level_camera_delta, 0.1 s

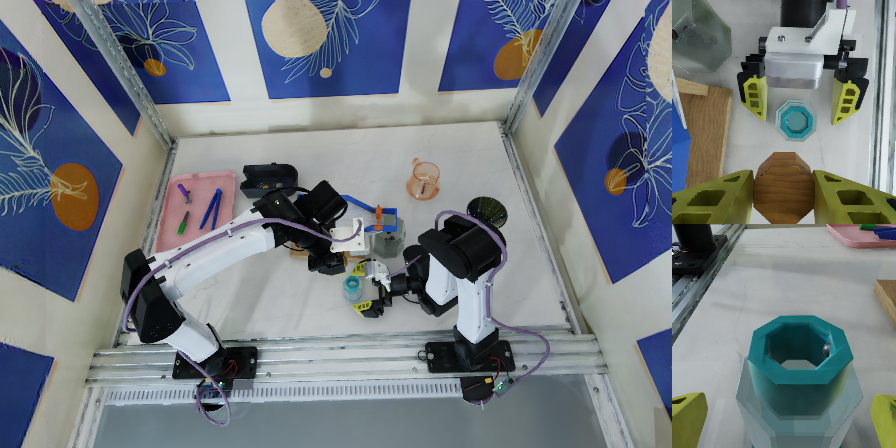R 3 905 345, -97 25 -1, 0 2 100, 84. L -29 751 358, 42 91 3, 5 1 -100, 28. Camera 935, -4 86 52, 100 5 0

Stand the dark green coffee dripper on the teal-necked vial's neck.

R515491503503500502501 L456464495503494481489
